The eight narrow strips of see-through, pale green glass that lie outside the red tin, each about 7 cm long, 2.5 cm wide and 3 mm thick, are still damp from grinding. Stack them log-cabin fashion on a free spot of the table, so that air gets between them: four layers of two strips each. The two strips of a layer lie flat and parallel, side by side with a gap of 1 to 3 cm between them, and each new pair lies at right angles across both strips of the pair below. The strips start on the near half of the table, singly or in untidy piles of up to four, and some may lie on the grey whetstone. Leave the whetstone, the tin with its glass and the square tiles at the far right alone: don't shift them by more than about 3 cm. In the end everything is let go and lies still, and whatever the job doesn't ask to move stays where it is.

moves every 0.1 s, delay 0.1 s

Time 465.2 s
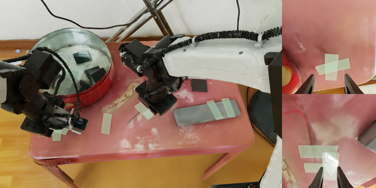C560 R516638317501600499568498427024 L444638303500600501476501403050

R500509501 L497512497497500501500
R500508501 L497511496497500501500
R501507500 L497511496496500501500
R501506500 L497511495496500501500
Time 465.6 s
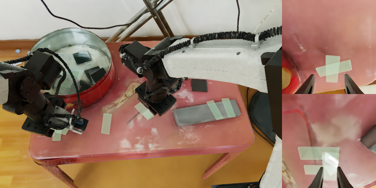C560 R516640317501600499568499427024 L444638303500600501476501403050

R500504501 L497509496497499501500
R500502501 L498504497
hold
hold
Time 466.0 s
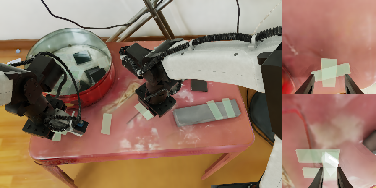C560 R516641317500600499568500427024 L443640302499600499476499403050

hold
hold
L500501500
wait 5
R500499500500501500514 L500501500500500500466
R500499500500501500511 L500501500500500500466
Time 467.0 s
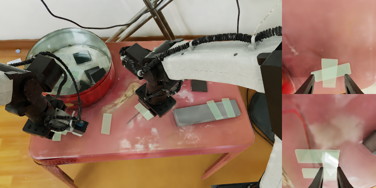C560 R516641317500600499568499427027 L443641302499600499476499403035

R500499500500501500507 L500500500500500500481
L500500500500500500494
L500500500500500500495
L500500500500500500495
L500500500500500500505
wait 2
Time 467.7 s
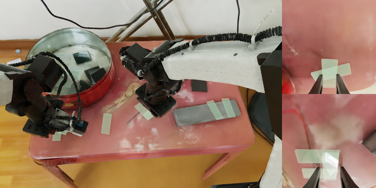C560 R516641317500600499568499427035 L443641302499600499476499403022

hold
R499492502501500501500 L501495502502500499500
R497485503503500503500 L502490505505500498500
R495477505505500505500 L503484507508500497500
R493469506507499507500 L503478510510500497500
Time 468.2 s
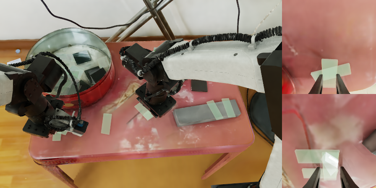C560 R516640317500600500568500426035 L443640302500600500476500403022

R498469506506498506500 L503465510509500497500
R505473505504496504500 L503455507507500498500
R515480502502491501500 L502447505504500499500
R523482500501488500500 L501442503
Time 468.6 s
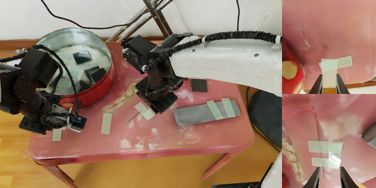C560 R515634319495600505569507428035 L444631305502600508476508403022

R520485499501489500500 L500457498
R524485499501486499507 L506464495498495500500
R528485499500482499507 L513468496497491499500
R535485498500480499505 L526467503498485499500
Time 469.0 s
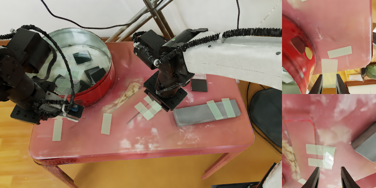C560 R522631319496600504575506434041 L445621307502600508480509402022

R536484498500480499500 L537472507497483499500
R526486497500482500500 L532482503496484499500
R522489497500482500500 L532489504496482500500
R522491496500482500500 L534490505496480500500
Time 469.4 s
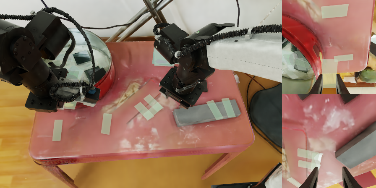C560 R531628320497600504583505444042 L455615310502600508492508401022

R524491496499483500500 L541491509497480499500
R524490497500483500500 L544491511498479499500
R524491497500483500500 L543491510498478499500
R524492496500482500500 L544491510498478500500
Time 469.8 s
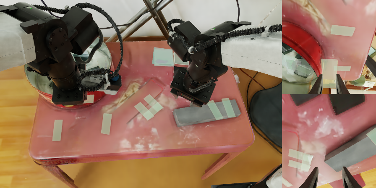C560 R540627320498600503590503456042 L469615315501600505511505401022

R524493497500482500500 L543496509498479500500
R523493497500482500500 L542501508497479500500
R523493497500482501500 L541505508497479500500
R516494497500486501500 L530502504498484500500
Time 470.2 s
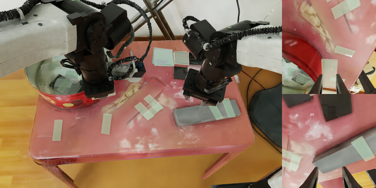C560 R547627320499600502594502466042 L481616319500600503528503404022

R516494497500486501500 L531501504498484500500
R517495497500485501500 L534501505498483500500
R522496497500484501500 L543503509498482499500
R516495497500487501500 L532504503498486500500
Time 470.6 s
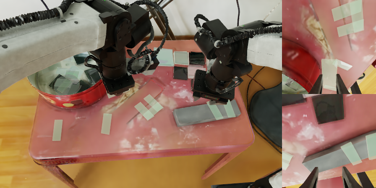C560 R554627320500600501597500477042 L493620325500600503545502411022

R518495498501485501500 L530506501497485501500
R522497498501483501500 L532506502497483501500
R522497498501485501500 L531504503498485500500
R524498499501483501500 L527509499497486501500
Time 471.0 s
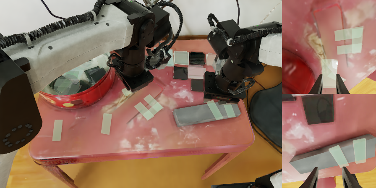C560 R561628319500600499599500486042 L502624329500600502558502418022

R522498500501481501500 L520509495496487501500
R520499500501483501500 L518506496497489501500
R518499501502484501500 L512508493497493500500
R515499501502484501500 L508508491497496500500
